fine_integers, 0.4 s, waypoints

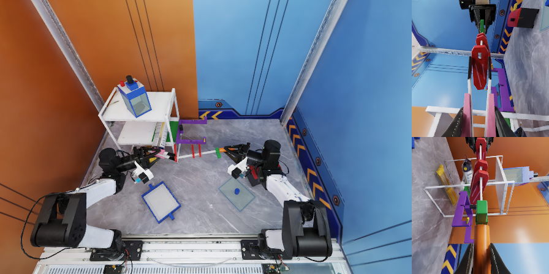R 334 -152 249, 42 91 -6, 9 2 100, 18. L 320 138 244, 34 -94 2, -6 -5 -100, 32. Camera -125 -63 879, 64 0 -76, -1 -100 -1
33404,-15158,24852,5314,20551,19708,1764,32043,13839,24375,-4244,20227,-20990,3162

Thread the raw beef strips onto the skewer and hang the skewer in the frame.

33153,-14300,24914,5243,20596,19751,0,31775,13543,24279,-4178,20389,-21112,2026
